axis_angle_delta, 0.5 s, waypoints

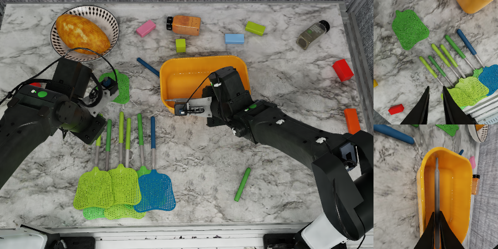R 376 -71 69, 54 35 -76, 81 4 59, 8. L 288 205 115, 21 -11 -97, -61 -79 -4, 24. Camera 6 -4 850, 36 -2 -93, -2 -100 2

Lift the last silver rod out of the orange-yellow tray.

right position: -3.7 14.1 6.6; rotation: 0.06 -0.98 -0.18 32.5; gripper: 0.0
left position: 5.2 -2.6 5.1; rotation: -0.07 -0.04 -1.00 49.6; gripper: 2.5
